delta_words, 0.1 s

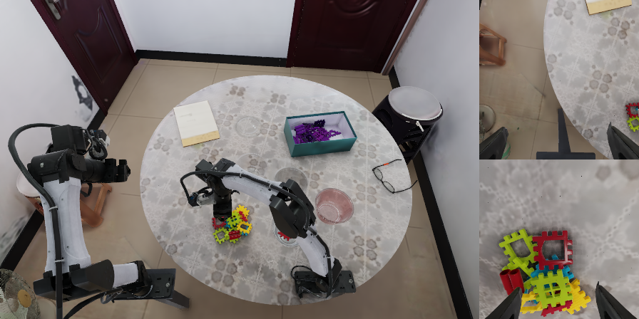R -81 902 377, -9 99 -13, -10 12 99, 68. L -397 661 401, 1 88 47, 100 -3 4, 92. Camera 980, -1 83 56, 100 2 0

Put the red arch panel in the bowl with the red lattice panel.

R left 13 down 8 near 8 tipnear 1 ccw 1 open 1 L right 0 tipaway 0
